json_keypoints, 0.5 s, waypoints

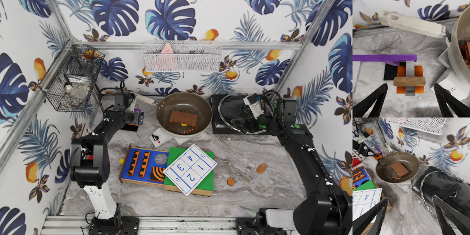R 383 -229 282, 66 55 -50, 64 -77 0, 87. L 491 275 135, 62 -10 -78, -15 -99 0, 88. Camera -122 54 902, 62 0 -78, 0 -100 1
{"right": {"points": [303.0, -295.2, 342.7, 348.3, -187.6, 282.3, 416.9, -270.0, 282.2]}, "left": {"points": [416.2, 286.2, 228.8, 483.0, 221.6, 135.8, 498.6, 328.0, 135.2]}}

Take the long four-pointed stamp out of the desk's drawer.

{"right": {"points": [303.0, -295.3, 342.8, 348.1, -187.6, 282.4, 416.9, -270.2, 282.1]}, "left": {"points": [337.8, 278.3, 286.5, 388.3, 230.7, 178.2, 399.4, 323.0, 182.7]}}
